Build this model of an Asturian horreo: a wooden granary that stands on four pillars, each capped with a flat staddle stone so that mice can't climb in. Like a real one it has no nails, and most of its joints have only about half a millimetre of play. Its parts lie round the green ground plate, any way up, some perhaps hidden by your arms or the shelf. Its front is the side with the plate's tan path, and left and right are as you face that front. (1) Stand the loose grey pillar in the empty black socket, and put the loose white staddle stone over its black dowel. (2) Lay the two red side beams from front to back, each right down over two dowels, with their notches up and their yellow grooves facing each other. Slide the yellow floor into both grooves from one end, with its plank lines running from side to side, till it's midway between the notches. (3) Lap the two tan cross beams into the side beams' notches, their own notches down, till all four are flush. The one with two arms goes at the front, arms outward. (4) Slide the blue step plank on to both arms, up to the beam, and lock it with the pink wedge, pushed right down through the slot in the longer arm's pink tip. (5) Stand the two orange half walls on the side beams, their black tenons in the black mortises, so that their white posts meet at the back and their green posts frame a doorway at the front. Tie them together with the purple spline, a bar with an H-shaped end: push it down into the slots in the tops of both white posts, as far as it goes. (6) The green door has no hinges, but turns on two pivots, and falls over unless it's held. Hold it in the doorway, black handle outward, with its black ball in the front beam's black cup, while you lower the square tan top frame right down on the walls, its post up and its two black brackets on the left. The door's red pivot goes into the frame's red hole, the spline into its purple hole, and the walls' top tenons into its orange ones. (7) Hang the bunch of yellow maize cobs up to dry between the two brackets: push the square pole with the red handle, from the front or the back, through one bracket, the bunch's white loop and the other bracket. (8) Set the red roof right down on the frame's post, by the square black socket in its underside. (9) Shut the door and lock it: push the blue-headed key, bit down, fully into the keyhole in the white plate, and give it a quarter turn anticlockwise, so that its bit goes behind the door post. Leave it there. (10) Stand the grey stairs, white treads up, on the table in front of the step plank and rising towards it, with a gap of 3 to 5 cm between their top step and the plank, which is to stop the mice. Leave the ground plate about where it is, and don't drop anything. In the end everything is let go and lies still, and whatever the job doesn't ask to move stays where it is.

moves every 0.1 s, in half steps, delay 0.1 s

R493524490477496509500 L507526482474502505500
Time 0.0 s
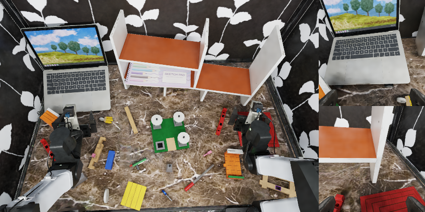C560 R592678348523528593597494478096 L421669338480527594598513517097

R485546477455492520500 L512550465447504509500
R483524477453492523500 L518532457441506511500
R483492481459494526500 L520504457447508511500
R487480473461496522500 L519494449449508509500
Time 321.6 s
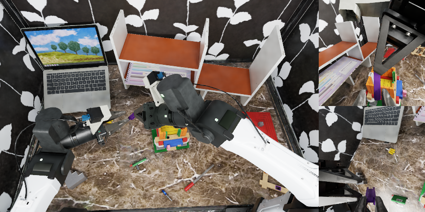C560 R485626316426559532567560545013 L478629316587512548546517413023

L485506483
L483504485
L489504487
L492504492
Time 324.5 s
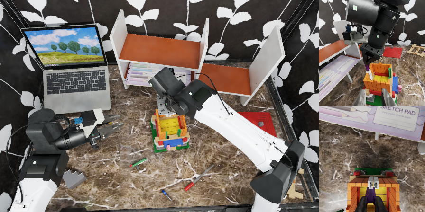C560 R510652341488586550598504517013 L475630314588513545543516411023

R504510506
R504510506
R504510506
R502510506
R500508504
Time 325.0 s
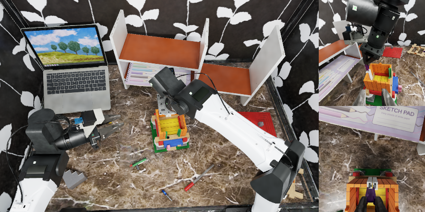C560 R510652341489586550599503517013 L475630314588513545543516411023

R500506502
hold
hold
hold
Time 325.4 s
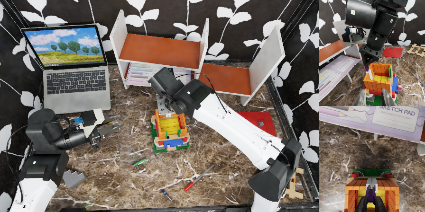C560 R510654342490586549599502517013 L475630314588513545543516411023

hold
R500502500
R502506500
R502506500
R502506500
R500506500
R500506500
R500506500
R500506500
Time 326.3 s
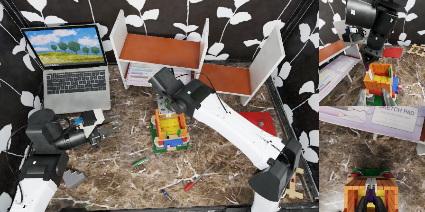C560 R510654342490586549599501517013 L475630314588513545543516411023

R500504500
hold
hold
hold
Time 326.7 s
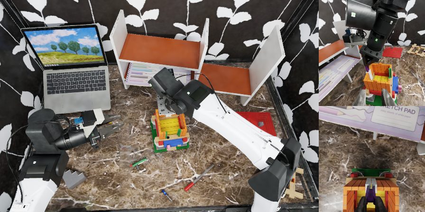C560 R510655342490587549599501517013 L475630314588513545543516411023

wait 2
R502498498
R502500498
hold
R500496500
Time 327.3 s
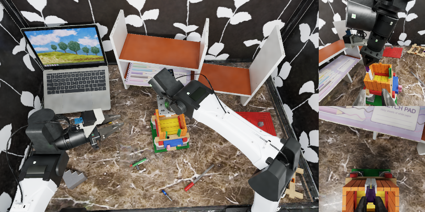C560 R510655342491587549599501517013 L475630314588513545543516411023

R500494500
R500494498
R500494500
R500494498
R500494498
R500494498
R500494498
hold
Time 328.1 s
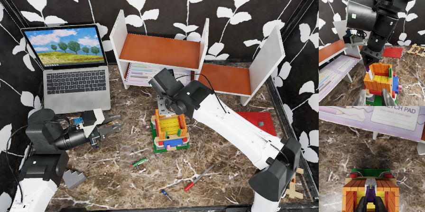C560 R510655342491587549599501517013 L475630314588513545543516411023

hold
hold
hold
R498502500
R498504500
R498504500
R498504500
R498504500
R498504500
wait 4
R498504500
R498504500
R500504500
hold
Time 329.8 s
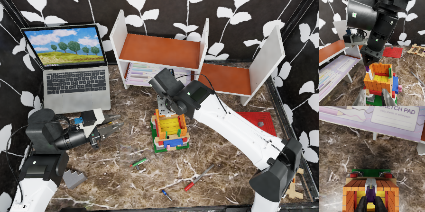C560 R510655342490586550599502517013 L475630314588513545543516411023

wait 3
R498502500
R498504500
hold
hold
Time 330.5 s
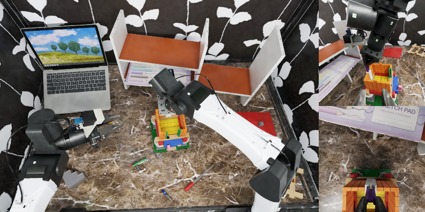C560 R510655342490586549599501517013 L475630314588513545543516411023

hold
hold
hold
R500504500
R500504500
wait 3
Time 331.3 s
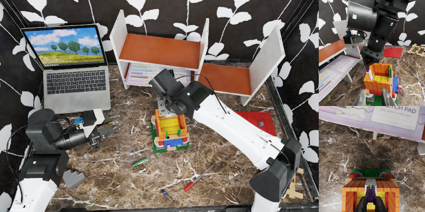C560 R510656342490586549599501517013 L475630314588513545543516411023

R500502498500500498490
R498500498
R500504498
R502506500
R502506500
R502504500
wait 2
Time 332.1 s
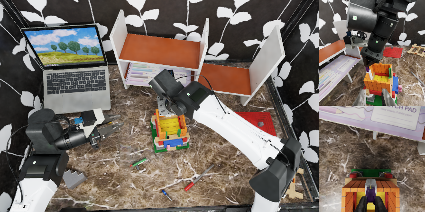C560 R510656342491587549599501517013 L475630314588513545543516411023

R500510500
R500518500498502498490
R500524500
R500522500
R500520500
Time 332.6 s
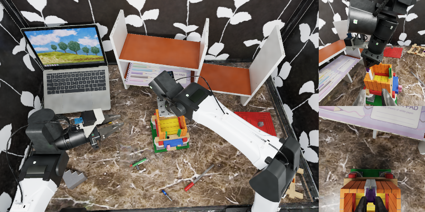C560 R510659342491587549599501517013 L475630314588513545543516411023

R500518500
R500518500
R500518500
R500516498
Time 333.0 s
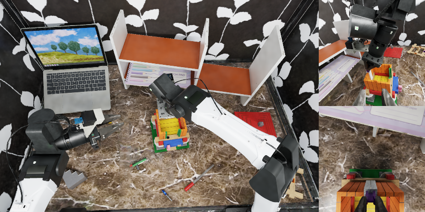C560 R510662342491587549599500517013 L475630314588513545543516411023

R500512498
R500508498
R500508498
R500508498
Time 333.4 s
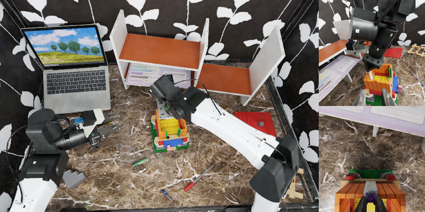C560 R510662342491587549599501517013 L475630314588513545543516411023

R500508496
R500508496
R500508496
R500508496
R500508496
R500508498
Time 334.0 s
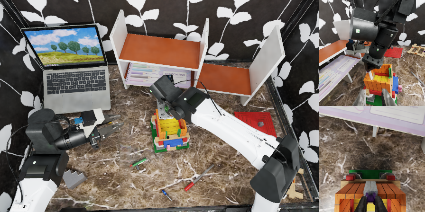C560 R510662342491586550599501516013 L475630314588513545543516411023

R500508498
R500506498
R500506498
R500506498
R500504498498500500515
R500502498500500500515
R500502498500500500513
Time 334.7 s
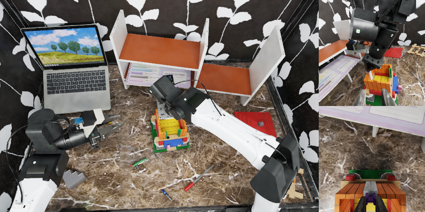C560 R511663342492587549599500515025 L475630314588513545543516411023

R498492502
R494486504
R494486504
R494486504
R494486504
R494486504
R494486504
R494486504
R494488504
R496488506
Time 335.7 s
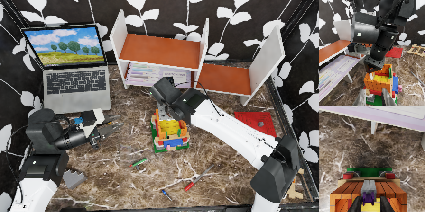C560 R511664341492587549599500515027 L475630314588513545543516411023

R496490504
R498492504
R500496502
hold
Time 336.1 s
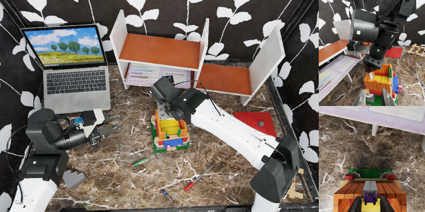C560 R510663342492587549599501515027 L475630314588513545543516411023

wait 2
L489524509468476504500
L477548519436454507500
L472540508409438509500
L472532494395432508500
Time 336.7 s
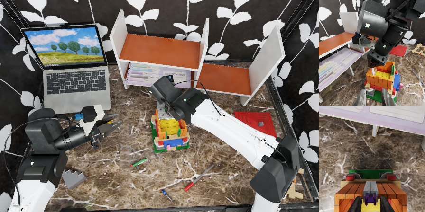C560 R510663342491586550599501515027 L473631316580524555557501418023

L475510475393432508500
L476504459393434510500
L475498447399436511500
L473494436403438513500
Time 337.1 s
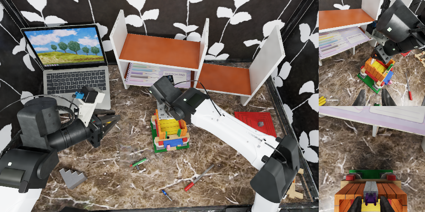C560 R510663342491586550599501515027 L472622314563549560577474441023

R507482480496500498500 L472490430419444514500
R512464461492500498500 L474482432431450512500
R468438454493492512500 L485482447453466509500
R418412454496484528500 L498474466472480506500
